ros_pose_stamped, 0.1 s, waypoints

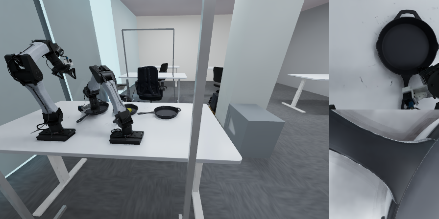R 295 139 30, 37 23 -90, 77 47 43, 4. L 275 279 328, 49 0 -87, 0 -100 0, 94. Camera -650 -505 487, 92 6 -40, 7 -100 0
right_pose: {position: {x: 0.2952, y: 0.1387, z: 0.0300}, orientation: {x: 0.475, y: 0.852, z: 0.195, w: 0.106}}
right_gripper: {position: 0.0043}
left_pose: {position: {x: 0.2751, y: 0.2786, z: 0.3279}, orientation: {x: 0.967, y: 0.001, z: 0.255, w: 0.001}}
left_gripper: {position: 0.0944}

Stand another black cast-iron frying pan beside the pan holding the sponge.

right_pose: {position: {x: 0.2763, y: 0.1214, z: 0.0060}, orientation: {x: 0.471, y: 0.866, z: 0.141, w: 0.087}}
right_gripper: {position: 0.0360}
left_pose: {position: {x: 0.2751, y: 0.2786, z: 0.3280}, orientation: {x: 0.967, y: 0.001, z: 0.255, w: 0.001}}
left_gripper: {position: 0.0946}
